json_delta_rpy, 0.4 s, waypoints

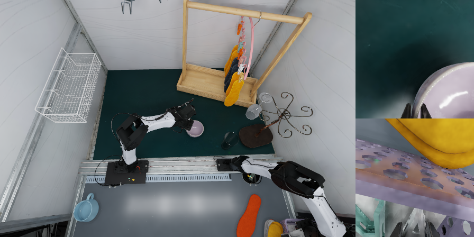R -324 -540 72, -5 -13 -99, 98 20 -7, 23. L 249 -41 55, 26 -34 -90, -51 -84 17, 10. Camera -179 31 985, 45 -1 -89, -2 -100 0

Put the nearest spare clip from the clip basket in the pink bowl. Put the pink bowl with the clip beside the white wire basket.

{"right": {"position": {"x": 0.0, "y": 8.0, "z": 18.9}, "rotation": {"roll": -2.9, "pitch": 4.1, "yaw": 0.0}, "grip": 0.20}, "left": {"position": {"x": 0.9, "y": 2.1, "z": 34.0}, "rotation": {"roll": 0.0, "pitch": 0.0, "yaw": -0.1}, "grip": 0.06}}
